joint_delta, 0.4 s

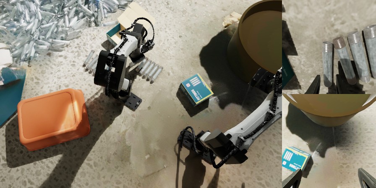R joints -13 77 99 -83 -6 -12, 279 -277 309, 50 -2 -87, 0 -100 2, 94. L joints 17 71 39 -49 0 39, 201 291 44, 15 4 -99, -36 -93 -10, 28. Camera -217 -36 983, 27 19 -95, 58 -82 0

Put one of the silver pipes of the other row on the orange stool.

L508614532499502495501
